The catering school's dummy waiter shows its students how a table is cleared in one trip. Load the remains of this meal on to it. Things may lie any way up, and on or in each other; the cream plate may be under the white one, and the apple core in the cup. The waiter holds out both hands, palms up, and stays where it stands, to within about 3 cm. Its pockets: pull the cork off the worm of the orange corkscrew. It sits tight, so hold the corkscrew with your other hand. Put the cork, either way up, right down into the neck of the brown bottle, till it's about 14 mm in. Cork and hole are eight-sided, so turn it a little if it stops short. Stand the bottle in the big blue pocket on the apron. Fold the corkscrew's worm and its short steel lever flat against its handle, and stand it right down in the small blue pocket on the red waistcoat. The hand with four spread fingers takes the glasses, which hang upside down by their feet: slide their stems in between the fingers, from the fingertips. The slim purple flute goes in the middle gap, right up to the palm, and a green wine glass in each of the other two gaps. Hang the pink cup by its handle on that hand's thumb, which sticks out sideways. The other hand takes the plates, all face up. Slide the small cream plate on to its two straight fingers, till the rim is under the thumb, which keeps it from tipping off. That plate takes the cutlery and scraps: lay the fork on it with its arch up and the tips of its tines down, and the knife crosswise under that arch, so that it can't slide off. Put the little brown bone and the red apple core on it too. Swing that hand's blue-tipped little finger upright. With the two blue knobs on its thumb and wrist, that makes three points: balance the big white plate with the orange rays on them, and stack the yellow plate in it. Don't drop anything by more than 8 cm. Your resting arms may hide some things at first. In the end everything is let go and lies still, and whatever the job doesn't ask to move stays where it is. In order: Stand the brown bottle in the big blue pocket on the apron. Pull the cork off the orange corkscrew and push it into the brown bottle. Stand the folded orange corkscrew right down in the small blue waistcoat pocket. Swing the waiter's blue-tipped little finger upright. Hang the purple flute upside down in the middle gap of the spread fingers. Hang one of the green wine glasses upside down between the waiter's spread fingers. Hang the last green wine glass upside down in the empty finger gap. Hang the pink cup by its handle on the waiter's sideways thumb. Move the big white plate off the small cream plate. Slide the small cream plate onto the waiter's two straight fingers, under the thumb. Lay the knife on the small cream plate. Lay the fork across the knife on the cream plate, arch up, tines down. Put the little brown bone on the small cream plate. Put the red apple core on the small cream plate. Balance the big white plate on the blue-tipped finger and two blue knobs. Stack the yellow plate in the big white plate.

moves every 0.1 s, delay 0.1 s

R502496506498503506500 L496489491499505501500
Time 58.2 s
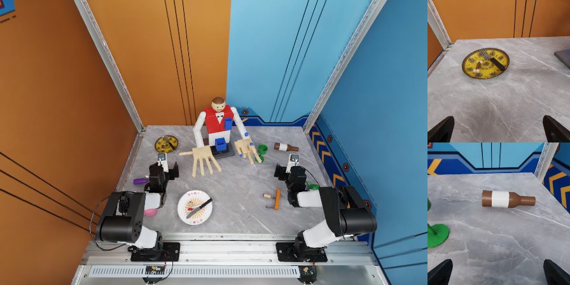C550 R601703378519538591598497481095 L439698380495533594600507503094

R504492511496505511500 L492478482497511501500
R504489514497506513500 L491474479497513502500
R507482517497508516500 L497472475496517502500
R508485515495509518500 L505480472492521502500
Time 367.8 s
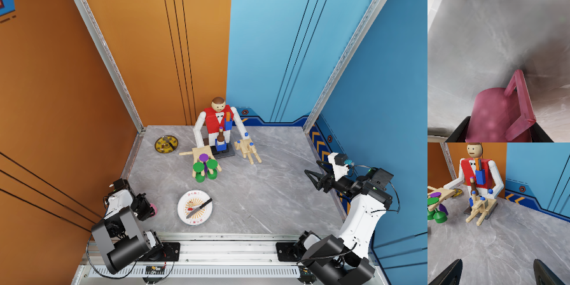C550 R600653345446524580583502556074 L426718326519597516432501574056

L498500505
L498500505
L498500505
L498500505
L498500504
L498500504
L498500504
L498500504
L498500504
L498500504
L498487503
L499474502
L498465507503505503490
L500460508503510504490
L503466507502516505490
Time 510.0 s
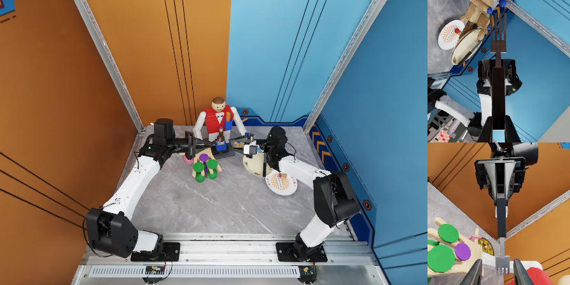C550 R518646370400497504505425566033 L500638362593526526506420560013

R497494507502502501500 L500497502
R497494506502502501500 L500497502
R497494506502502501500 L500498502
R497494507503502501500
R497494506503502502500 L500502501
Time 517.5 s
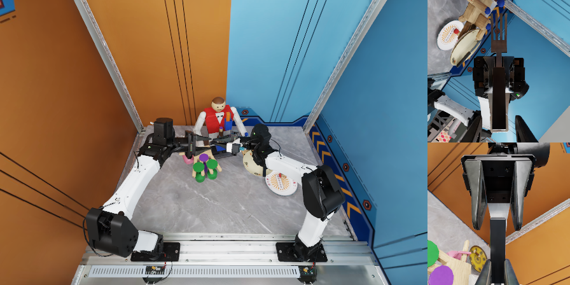C550 R501643372400495503505421562014 L499637363593526526506420560036

L463488485
R510498502494504497490 L469489481508503503500
R520495504488508494490 L475492480515504506500
R529494504484512492490 L478497480520504510500
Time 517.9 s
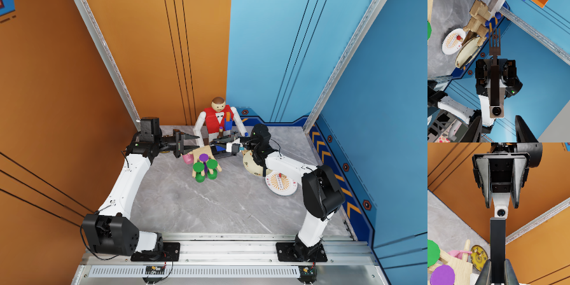C550 R502645372400497504505424564014 L487636363591527530506418557036

R535488501483514491490 L478499482522503511500
R537490498483514491490 L477500484523502513500
R535500496480514489490 L476501486524502513500
R534509496479514488490 L476503487524502514500
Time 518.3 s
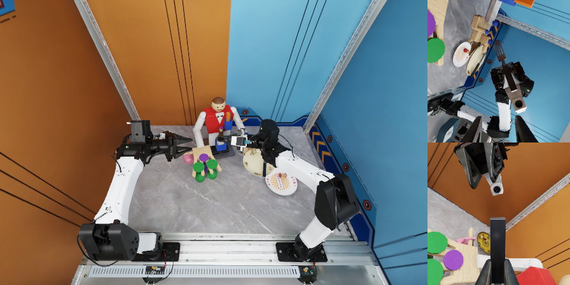C550 R510641374402506517508433574014 L480636360589531535516409539036

R533512496478515487490 L475504488524501515500
R533509495480515487490 L476506488524501516500
R533505493481514487490 L476508487524501517500
R533503491483514487490 L476511487523501517500
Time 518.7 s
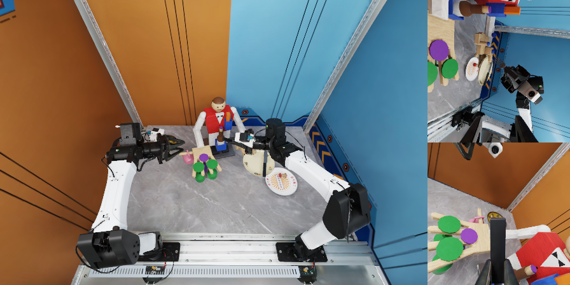C550 R519645374407524529513450585014 L472636358584533543528406517036

R533504490483513487490 L477514488521501517500
R532505489483513487490 L477516488521501517500
R531506489482513486490 L478515488521501517500
R530507488482512486490 L478515488521502517500
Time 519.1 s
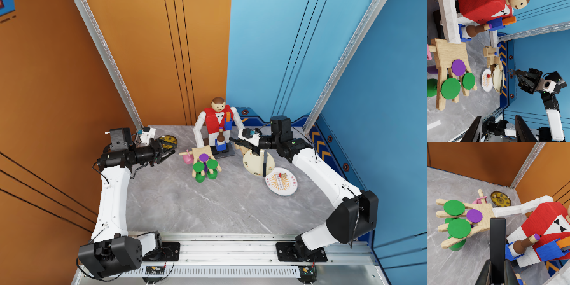C550 R528647374416541535520463591014 L464639356578535551543410495036

R530506488482512485490 L479513488521502517500
R530510489482512485490 L480514488521502518500
R529515490481512484490 L481514487521502517500
R528521491479512483490 L482513487521503518500
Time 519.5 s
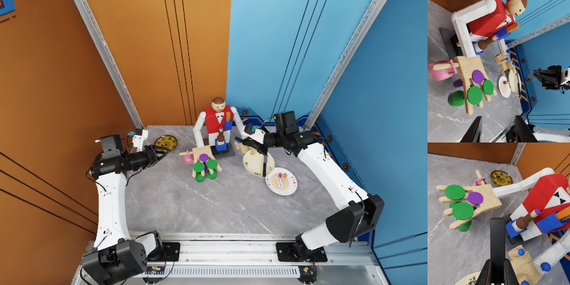C550 R535647372427557538527472592014 L456642354572536559558422477036

R527523491478512483490 L482513488521503518500
R527522491479512482490 L483513488521504517500
R526522491479512482490 L484513488521504517500
R525522491480511482490 L486511487521504517500
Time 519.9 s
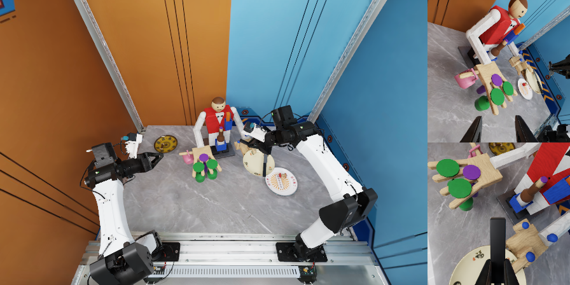C550 R542651373443575535534483593014 L448646352565536567571440463036

R523524490480511481490 L487510487521505517500
R522527490480510481490 L487509487522505517500
R521528490481510480490 L487510488522505517500
R515530488485507485490 L491509489519505515500
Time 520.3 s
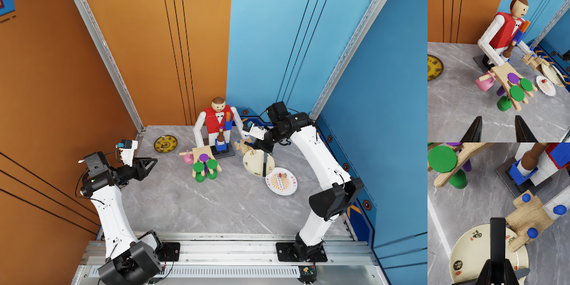C550 R548658374462588527541491591014 L441649350559534573580462453036

R510529487490504491490 L494506490517506512500
R507525488493502496490 L497503492514505510500
R504521491496501498490 L499504492511505507500
R501511494 L501505492508504504500
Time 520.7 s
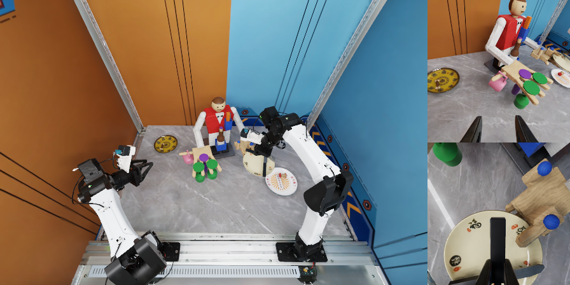C550 R551668372473595517544496590014 L437651349556531577583483447036

R500503495 L503504493506503501500
R500497494 L502505493506503500500
R499492494502501503490 L501505492506502500500
R500492492 L499504492508502502500
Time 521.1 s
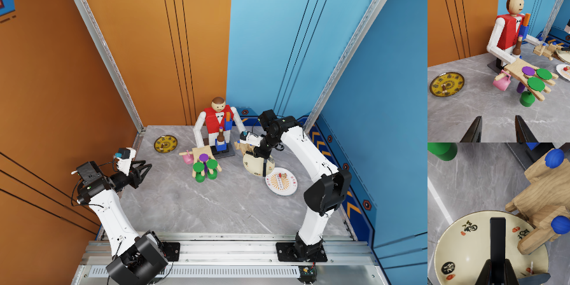C550 R552672373475595517544496590014 L435652348555529578583492445036

R500493491 L499505492508502502500
R500493491 L499504492509503503500
R500493491 L502503493506503501500
R500494491 L505503494504503498500
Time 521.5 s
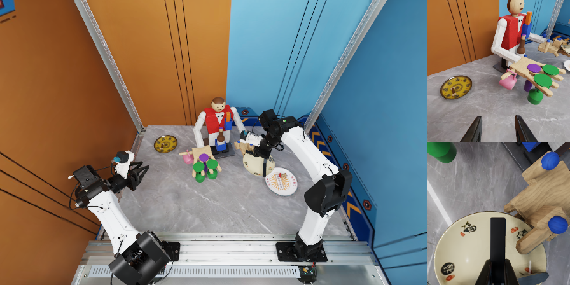C550 R552671373474595518545495589014 L432653347553527580583502444036

R500494491 L506503495501502496500
R500494491 L506503495500501495500
R500494491 L505503495500501494500
R500494491 L505504495500501494500
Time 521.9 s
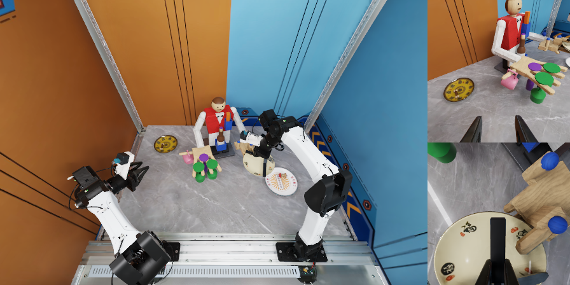C550 R552671373474595518545495589014 L432652347553526580582505444036

R500494492 L505503495500501494500
R499495494 L506503495500501494500
R498499496 L506503496499501494500
R498502497 L506503496499501494500
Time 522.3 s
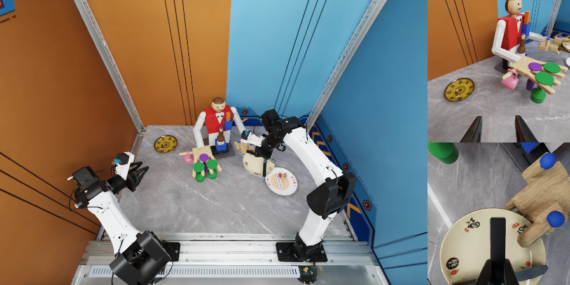C550 R552669372474594520546494589014 L432653347553526581582506444036

R498502497 L506503496499501494500
R498502497 L506503496500501494500
R498502497 L506503496499501494500
R498502497 L505501496500501495500
R498502497 L504499497500501496500
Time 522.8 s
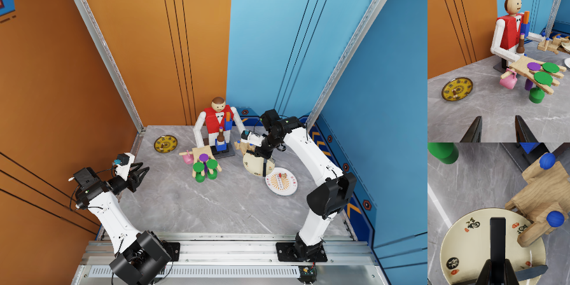C550 R552669372473594520546494589014 L433654347554525580582504443036

R498502497 L504499497500501496500
R499502497 L504499497500501496500
R500502498 L504499497500501496500
R500501498 L504499497500501496500
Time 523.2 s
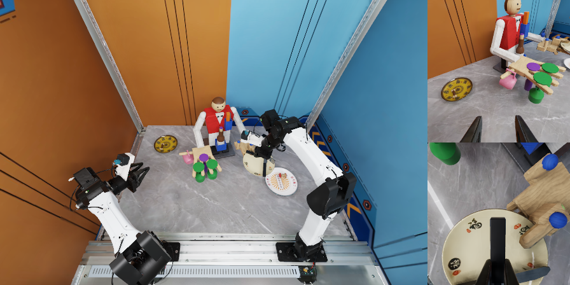C550 R552669371473594519545496589014 L433653347554525580582504443036

L503499497500501496500
L503499497500501497500
L503499497500500497500
L502499498500500497500
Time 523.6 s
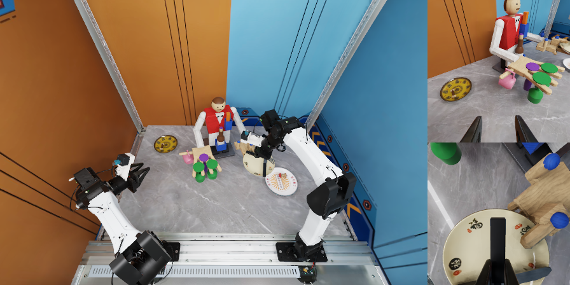C550 R551670371472594518545496589014 L433654346555525580582503443036

L502499498500500497500
L502499498501500497500
L502499498501500497500
R499505499500495499490 L502499498500500497500
R499509499500492499490 L503499497500500496500
R498511499500490499490 L503499497500500496500
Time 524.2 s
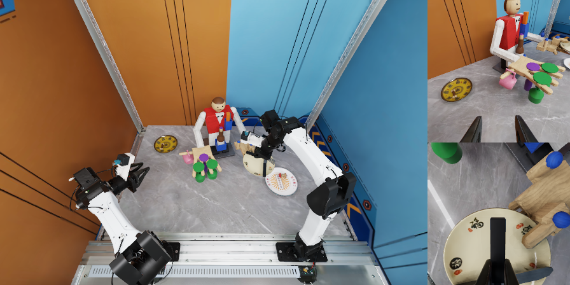C550 R552670371473595517544497590013 L433653347554525580582504443036

R498508501501492499490 L503499497500500496500
R498506503502492499490 L503499497500500496500
R498508503502491499490 L503499497500500496500
R497510502501490499490 L503499497500500496500
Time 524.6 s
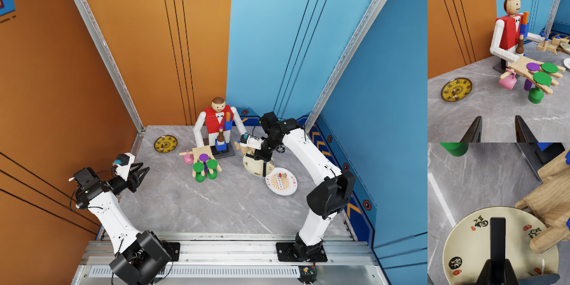C550 R551673369473595514538497592014 L433653347554525580582504443036

R497511502501489499490 L503500498500500497500
R497508503501492500490 L502501498
R497507504501494500490
R498506504501496500490
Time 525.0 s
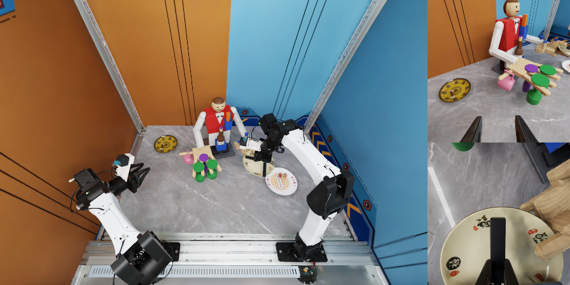C550 R551674369472595513531497595014 L434653346555524580582502443036

R498505505
R498505504
R499504504
R499504504
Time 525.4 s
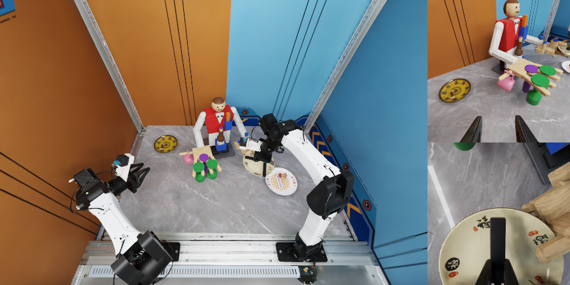C550 R551674369472595513530496595014 L434653346555523580582502443036

R498504504
R498504504
R499504504
R499504504
R499504504
R498504504
R499504504
R499504504
R499504503
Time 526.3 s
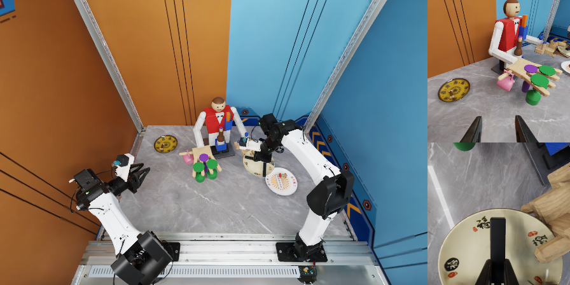C550 R551674369472595513529496595014 L434653346555523580582501443036

R499504503
R499504503
R499504503
R499504503
R499504503
R499504502
R500504502
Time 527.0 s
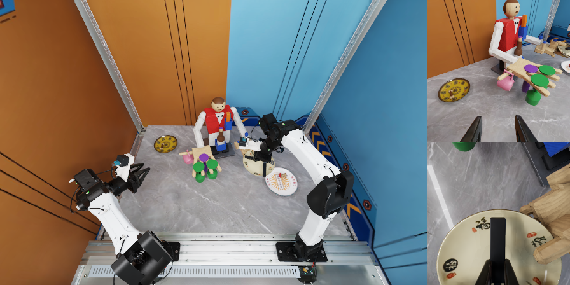C550 R551675370472595513529495596014 L434653346555523580582501443036

R500503502
R500503501
R500503501
R500503501
R500503501
R500503501
R500503501
R500502501
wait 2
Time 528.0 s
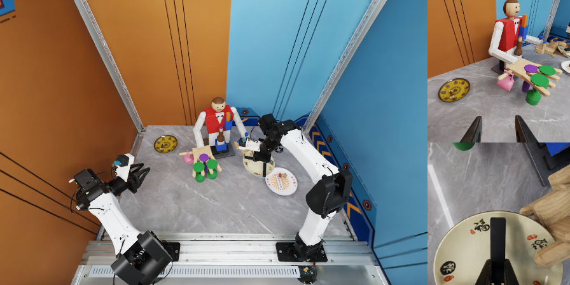C550 R550676370472595513528496596014 L434653346555523580582501443036

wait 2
R500503500
R500505500
R500508500
R500508500
R500505500
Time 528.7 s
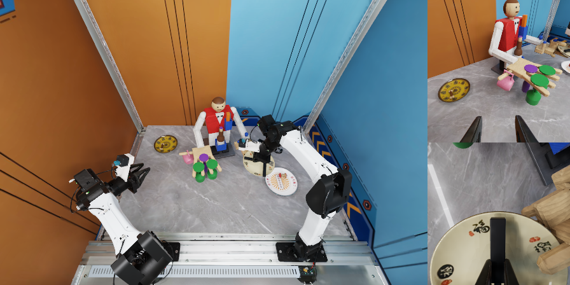C550 R551678370472595512528496596014 L434653346555523580582501443036

hold
hold
hold
hold
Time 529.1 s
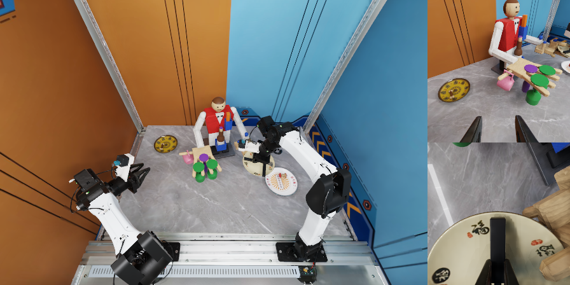C550 R550679370472595512528496596014 L434653346555523580582501443036

R500500500
hold
hold
hold
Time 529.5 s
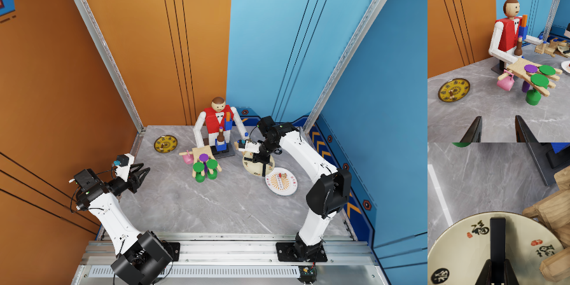C550 R550679370472595512528496596014 L434653346555523580582501443036

hold
R500500500499500500514
R500500500499500500508
R500500500499500500506
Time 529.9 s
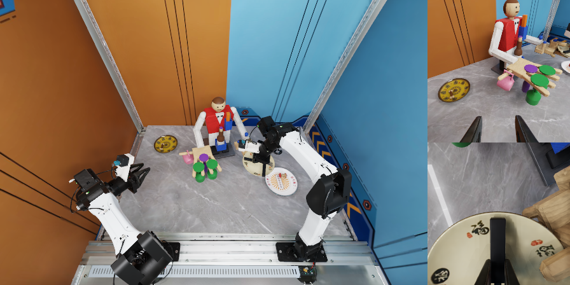C550 R550679370472595512528496596019 L434653346555523580582501443036

hold
hold
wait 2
R503490499
R506481498
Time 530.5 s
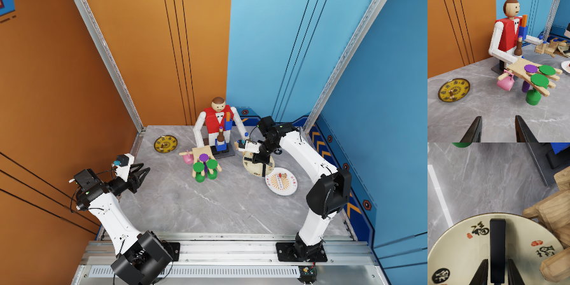C550 R550679370472595512528496596021 L434653346555523580582501443036

R510465496
R513454493
R513466493
R510484491497500498500
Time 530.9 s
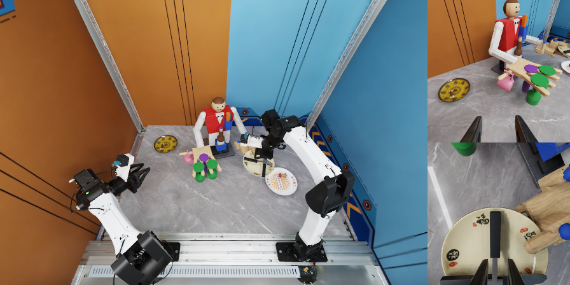C550 R552667370470594515528494596021 L434653346555523580582501443036

R506501490495500498500
R504504494496500498500
R503502498
R502502499
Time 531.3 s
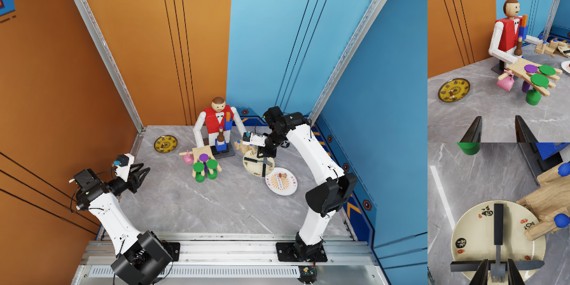C550 R553665368471595513528496596021 L434653346555523580582501443036

R502501499
hold
hold
hold
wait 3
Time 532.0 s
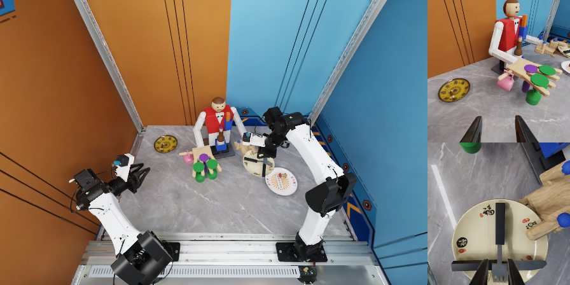C550 R553666368472595512528497596021 L434653346555523580582501443036

hold
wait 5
R509493501502503504500 L497508513496500500500
R518487500503507509500 L494516525492499501500
R523482499504509512500 L491522533490498502500
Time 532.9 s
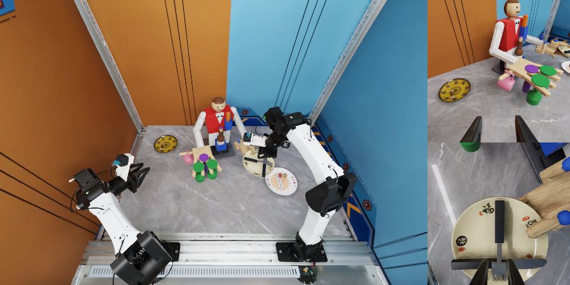C550 R555666369471595511530497595021 L433654347556524580582500443036

R524478493505509514500 L487524538489494504500
R520474491507508516500 L484524540489492505500
R517476490507507517500 L483522540489491506500
R517479490507507517500 L482522541489489507500
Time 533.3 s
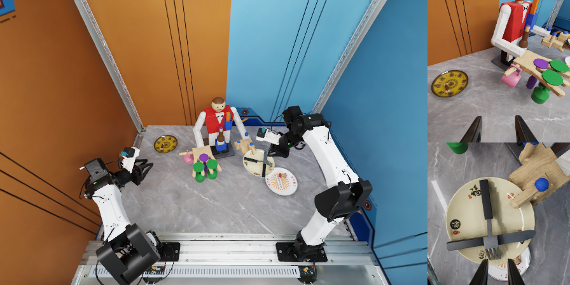C550 R566662368463591518542499591021 L433662357556533576582494443036

R516481491507506517500 L481521542490489508500
R515483491508506516500 L481515542492489509500
R514483490509506516500 L480514544493488510500
R513483489510506517500 L480514544493488510500
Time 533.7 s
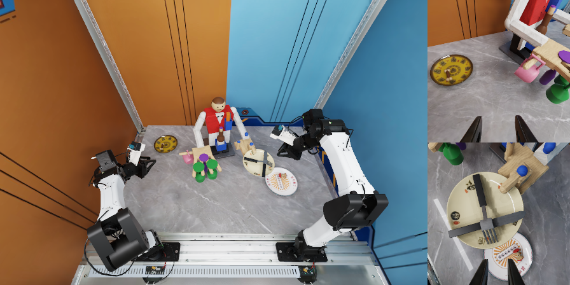C550 R575658366454585527552501585021 L430672367550546573585488449036

R512483490510506516500 L481514543494488510500
R511483490511506516500 L479515543493488510500
R510485489512505516500 L479516544493488511500
R509486489512505515500 L480514543494488511500
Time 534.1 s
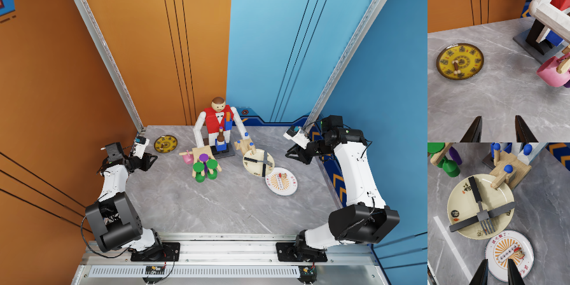C550 R582655362447576538561503579021 L427680378542557571589488456036

R509486489513505515500 L481515543494488510500
R508486489514505515500 L481516543494488510500
R508488488514505514500 L482515542495488510500
R507488488515505514500 L483516543495487509500
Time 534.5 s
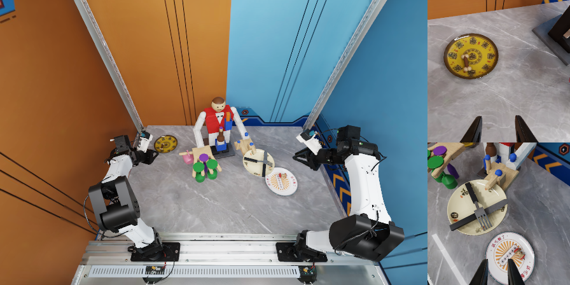C550 R589654358443565550569505573021 L424688389533567567593490464036

R507488487516505513500 L483516543495487509500
R506489488516504513500 L483514544496487509500
R506490487517504512500 L484515544496486509500
R506491487517504512500 L486516542497486508500
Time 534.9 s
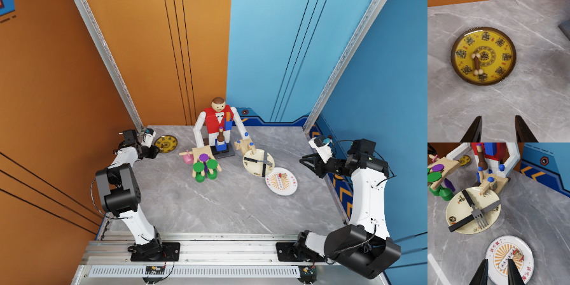C550 R594654354442553562575505566021 L422696400524574563596492473036

R505493486516504511500 L487516540497487507500
R501491490514501508500 L488510530499489506500
R499492491513500506500 L489507526499490506500
R499493492512500505500 L491505523500491506500
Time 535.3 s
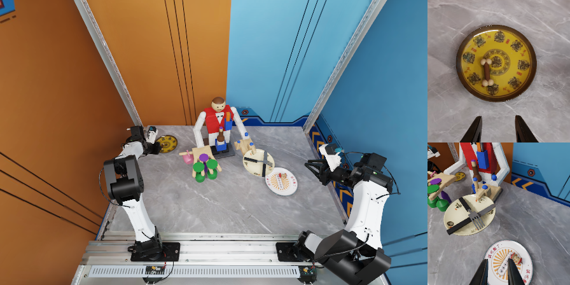C550 R598654350443540572580505560021 L420703409516578560598495481036

R500496491511501505500 L493504524500492506500
R498495492510501504500 L494506521500493505500
R497495493509500503500 L494505518500494505500
R497495494508500503500 L494503516500494505500
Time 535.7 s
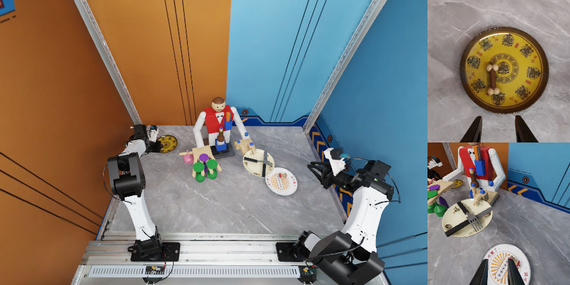C550 R600654348445533576582504557021 L419707413511580559599497486036

R498496494507500503500 L495502516500495505500
R497498494506500503500 L496502515501495504500
R497498494506499503500 L497503515500495504500
R496497494506499503500 L496503513500495504500
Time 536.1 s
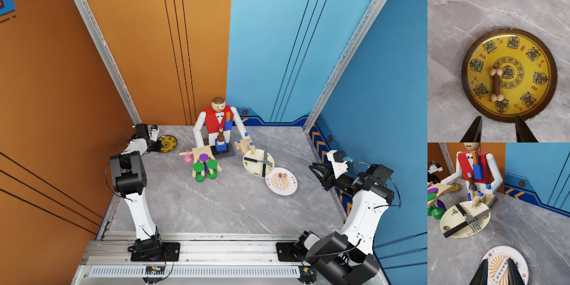C550 R601653347446529579583503556021 L419709416508581558599498488036

R495497495505499503500 L497500512501496504500
R494498496504498502500 L497497509501497504500
R493498497504498502500 L497496508502497503500
R494498497503498502500 L497496509502497503500
